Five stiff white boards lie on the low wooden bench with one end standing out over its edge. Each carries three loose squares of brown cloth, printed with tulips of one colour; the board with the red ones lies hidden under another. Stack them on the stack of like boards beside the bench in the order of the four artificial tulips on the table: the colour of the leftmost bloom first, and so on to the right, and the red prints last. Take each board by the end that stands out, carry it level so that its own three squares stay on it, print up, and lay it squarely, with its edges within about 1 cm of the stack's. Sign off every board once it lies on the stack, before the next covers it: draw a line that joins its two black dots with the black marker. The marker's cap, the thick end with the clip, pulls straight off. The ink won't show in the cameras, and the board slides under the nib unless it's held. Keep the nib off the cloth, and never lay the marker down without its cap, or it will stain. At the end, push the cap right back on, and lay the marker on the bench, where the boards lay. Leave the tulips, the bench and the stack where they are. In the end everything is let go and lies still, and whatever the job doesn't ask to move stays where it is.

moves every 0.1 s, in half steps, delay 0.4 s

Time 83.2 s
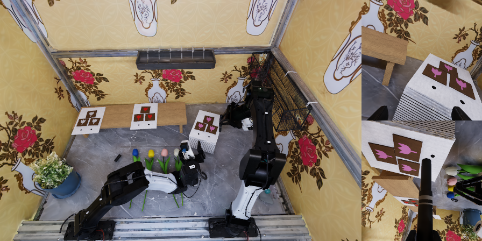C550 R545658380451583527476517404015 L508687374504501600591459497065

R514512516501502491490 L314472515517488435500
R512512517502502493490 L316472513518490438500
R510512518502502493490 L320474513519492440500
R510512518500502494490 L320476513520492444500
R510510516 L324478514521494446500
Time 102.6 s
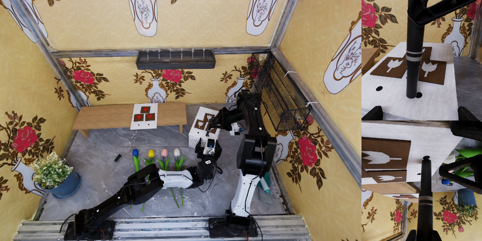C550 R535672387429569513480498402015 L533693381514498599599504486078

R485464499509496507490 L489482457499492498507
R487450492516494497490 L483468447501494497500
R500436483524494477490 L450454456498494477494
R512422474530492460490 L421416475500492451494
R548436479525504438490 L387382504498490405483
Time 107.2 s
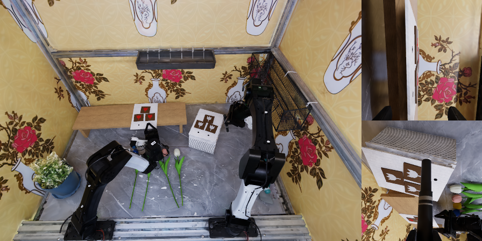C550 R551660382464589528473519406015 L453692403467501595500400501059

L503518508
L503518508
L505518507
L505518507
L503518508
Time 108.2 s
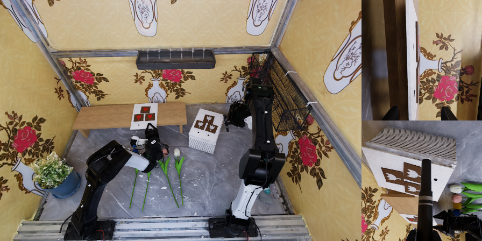C550 R551660382464589528473519406015 L454693404470502595501400502045

L498496501
hold
hold
L500498500500498500460
L500498500500498500460
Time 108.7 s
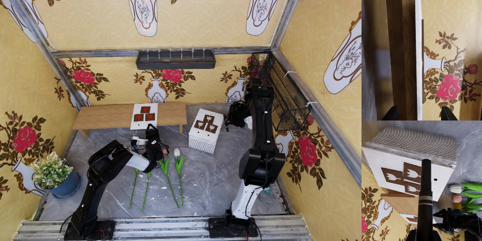C550 R551660382464589528473519406015 L454695404470502595501400503045

L500498500500498500476
hold
hold
hold
hold
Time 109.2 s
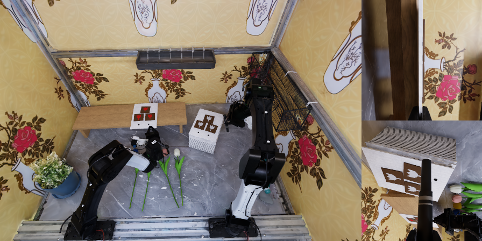C550 R551660382464589528473519406015 L454694405470502595501400502003

L499482498500500500498
L499464498502500499499
L500436500504500499498
L500410500506500498498
L515396495508502497498
L529394487509504497498
L563438475505510502498
L596484459498514507498
L624500448496520508498
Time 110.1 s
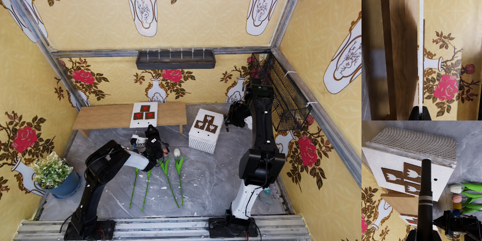C550 R551660382464589528473519406015 L455690405470502595501400502002

L633506444498520507498
L630506447498518507498
L626504449498518507498
L622500450499516504498
L620500451499516504498
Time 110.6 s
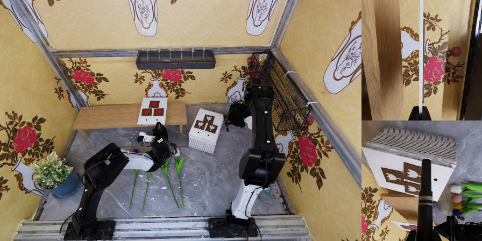C550 R551660382464589528473519406015 L471681399479499598500400499002

L619506453501516504498
L616510457500514506498
L615510459502514506498
L613510460502514506498
L611508460502514506498
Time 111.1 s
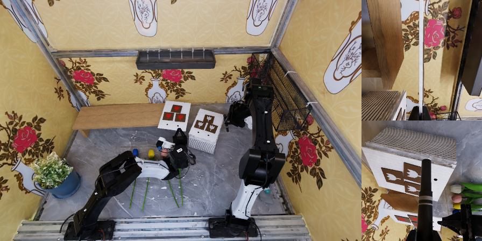C550 R551660382464589528473519406015 L498681389493498600499400498002

L610510463502514506498
L590518468503510508498
L573526474503508508498
L541536485501504508498
L521536493500502506498
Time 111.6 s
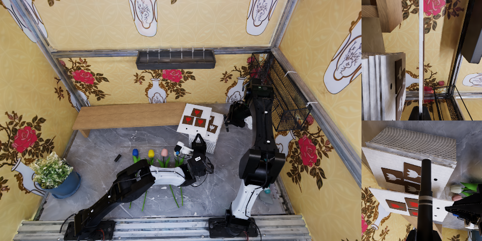C550 R551660382464589528473519406015 L521682381504495600498400495002

L505514496
L499488498
L499480498
L499480498
L499480498
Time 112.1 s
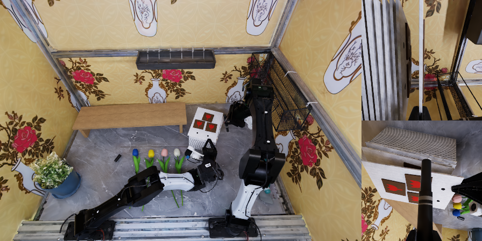C550 R551660382464589528473519406015 L532688378508494600499400494002

L499480498
L501480497
L501480497
L501480497
L499482498
L499482498
L499482498
L499484498
L499492498
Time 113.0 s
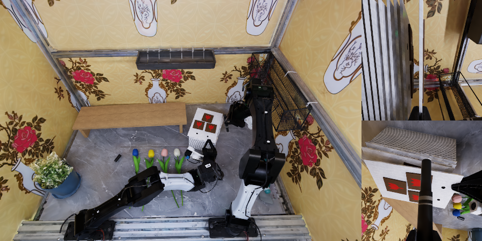C550 R551660382464589528473519406015 L532689378508494600501400494002

hold
L502506499
L502506499
L502504499
L502504499
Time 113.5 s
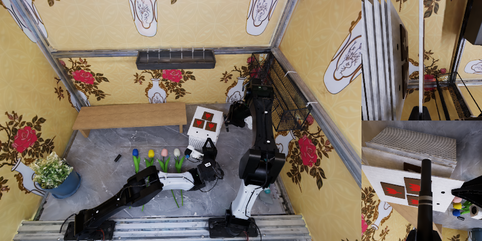C550 R551660382464589528473519406015 L532685378508494600500400494002

L502504499
L502504499
L502504499
L502504499
L502504499
L501506497
L501508497497502499498
L502516495494502500498
L504524494491502499498
L504524494489502500498
L505524496491502499498
L503516497495502498498
L502508499
L500504500499500496526
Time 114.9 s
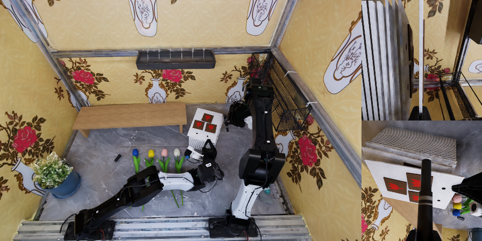C550 R551660382464589528473519406015 L532689377508497600501400496002

L500504500499500498526
L499502498499500498519
hold
hold
hold
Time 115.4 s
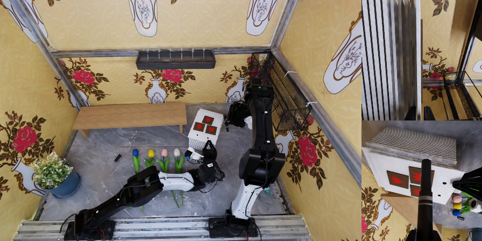C550 R551660382464589528473519406015 L533691377509499600501400499018

L502504493502498523525
L504504488503498545525
L504504486506498589535
L502506487509496622523
L499504490512494647529
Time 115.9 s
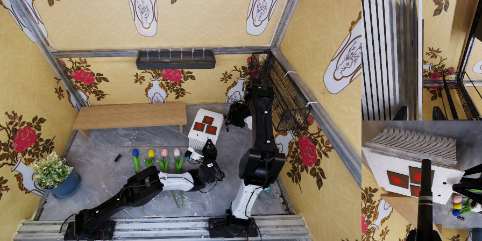C550 R551660382464589528473519406015 L533691377509499600500400499033

L497504492515494660518
R489502506497496510490 L494500496515494662510
R478504510497492520490 L494498496516494660500
R449506518495482544490 L495498498515494643500
R421508517492474567490 L495498498514494629500
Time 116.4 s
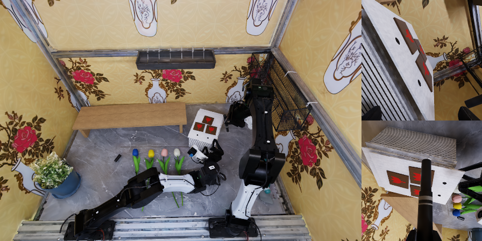C550 R551660382464589528473519406015 L534692375511500599553416494085

R409512513490470574490 L490496508509494590500
R403512507490472574490 L487496517507494555500
R417506504495478557490 L488496526504498528500
R429506504497484546490 L493496528503502514500
R439502502503488531490 L495496534503504508500
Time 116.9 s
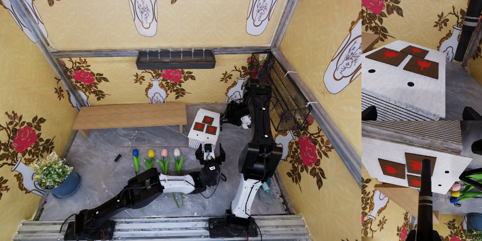C550 R544662386447582522476511403015 L535692374511500599598485489090

R448500504505490521490 L498494535501506504500
R460506506505494515490 L494494532501504502488
R465508508504496511490 L493494528503502501488
R477506506501500510490 L495494517503500501492
R487498507501502508490 L497494510
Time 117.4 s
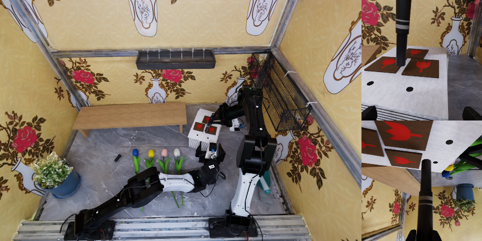C550 R533665388426566514484503401015 L534692376513500599599503487090

R492494503501502508490 L498494507
R491494499499500509490 L498494507
R490494497499500509490 L496494508
R492494494499500509490 L496494508
R492494494499500509490 L496494508
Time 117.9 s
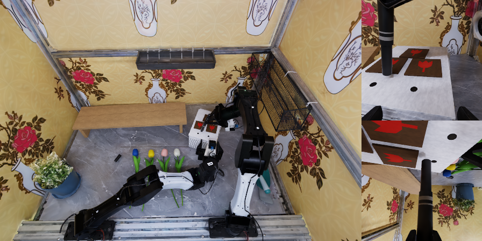C550 R529668390424564514486505401015 L534692379514500599599504486079

R492494494498500507490 L498494507
R492494494498500507490 L498494507
R494492496 L498494507
R497494497 L498494505
R499494496 L499496504
R499496498
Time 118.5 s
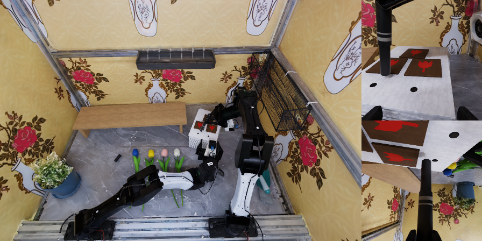C550 R529668390423563514486504401015 L534692379514500599599505486079

R499496498
R499496498 L502504499
R501496497 L501506497
R499496498 L500508500
R500496500 L502506499
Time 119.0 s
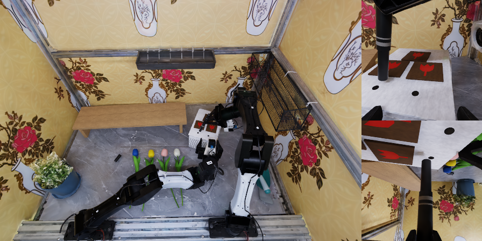C550 R528667390422561513486503401015 L534691380514499599599504486079

L502506499
L500506500
L499508498
L499508498
L499508498
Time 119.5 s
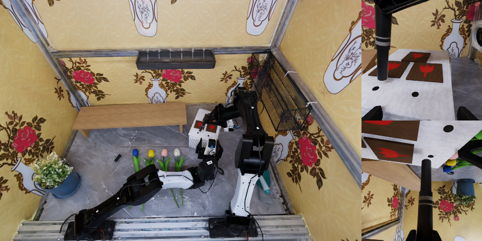C550 R528667389422561514486504401015 L534690380514499599599503486079

R485506499502494495490 L499508498498502501492
R468512499505488490490 L499508498498502501492
R461518499507486483490 L499508498498502501495
R462524501507486478490 L499508498
R480526503508490474490 L499506498
R491528505508492474490
R515520505503500480490
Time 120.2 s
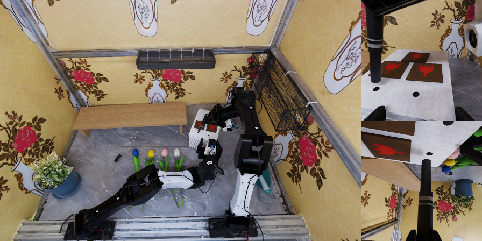C550 R525667389422562512489505401015 L534690380514499599599503486072

R534514505499506485490
R546510503495512491490
R555508500491514493490
R559506494487516494490
R557508488483514495490 L498496501
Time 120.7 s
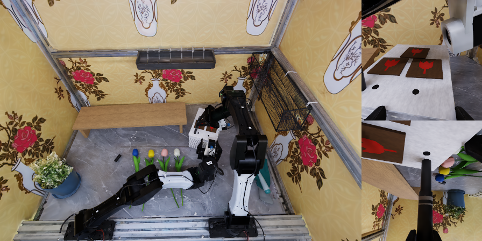C550 R519670388428569508497508400015 L534692380515500599599504485071

R556508484483514495490 L498496501
R556508484483514495490 L498496501
R556508484483514495490 L500494500
R553508483483514495490 L500494500
R553508483483514495490 L500494500
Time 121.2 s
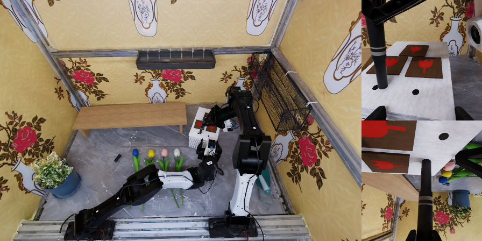C550 R527670388429569511489504401015 L534692379515500599599504485071

R549506483484514497490 L500494500
R536498487488510502490 L500494500
R521492493493508509490 L500494500
R501484496496504514490 L499494485502494499519
R487480498500500517490 L500494470502490499519
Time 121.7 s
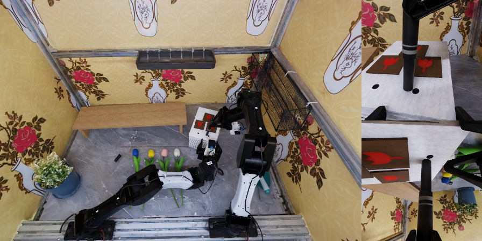C550 R536670387429569512480497402015 L534692379515500599599504485071

R484464491507496508490 L490478459501492497511
R488450483514494497490 L485462446501494496500
R503436473524494477490 L440448458501492496491
R514426467528492460490 L400422476503486490491
R552444473523504439490 L352410502504480486479
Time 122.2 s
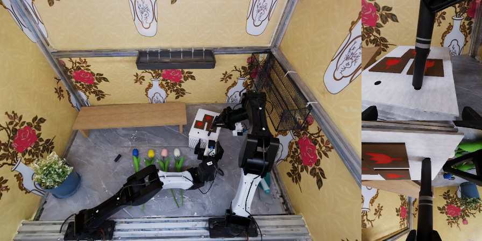C550 R538669386426565514477494403015 L533692378513500599599504487089

R586470486513518423490 L323408523502478482484
R591500493502524429490 L308436526495484485484
R580514499496524442490 L309462517487492488492
R558526501492516460490 L323488499478506491492
R539528503491510476490 L340510487471518496500
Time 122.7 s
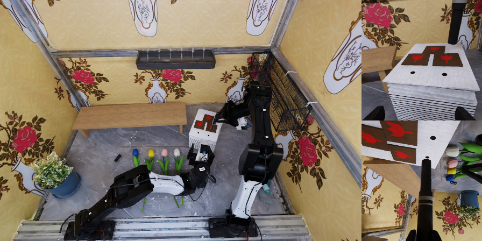C550 R540656383437574525478514403015 L518687371509503600599510491070

R525520504493506486490 L345526483464526500495
R516516503494504489490 L349538482460528501500
R512514504495504491490 L350544479459530504495
R512514504495502493490 L355548475457534505500
R510512505495502493490 L358552472456536507494
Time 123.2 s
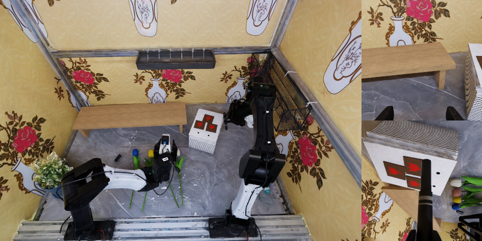C550 R550656382461587529474520406015 L477681373504514599600507495055

R510512505496502495490 L363554468455540510500
R508512506496502495490 L368546468455542512495
R506510504 L372540469457546511500
R504510505 L391560467457548509500
R501508504 L411578466458550507500
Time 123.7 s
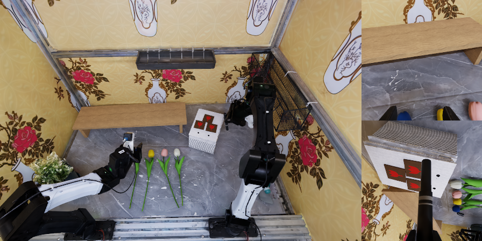C550 R550657382463588529473520406015 L439684371513536593599503485047

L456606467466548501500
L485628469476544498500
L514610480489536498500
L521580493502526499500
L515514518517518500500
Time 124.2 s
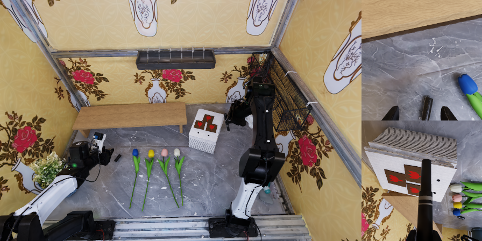C550 R551658382465589528473519406015 L405694368518559578597502476044

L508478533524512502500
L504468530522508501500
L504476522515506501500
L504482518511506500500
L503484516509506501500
